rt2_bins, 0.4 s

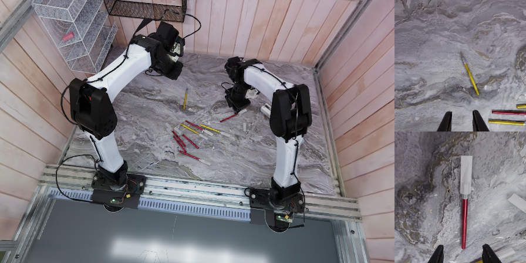R 361 -123 66, -1 1 -100, -83 -56 0, 34. L 406 141 202, 45 -17 -88, -38 -93 -1, 20. Camera -192 -1 850, 47 3 -88, 11 -99 2

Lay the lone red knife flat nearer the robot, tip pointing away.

0 128 129 120 128 128 126 159 128 128 128 128 128 128 196
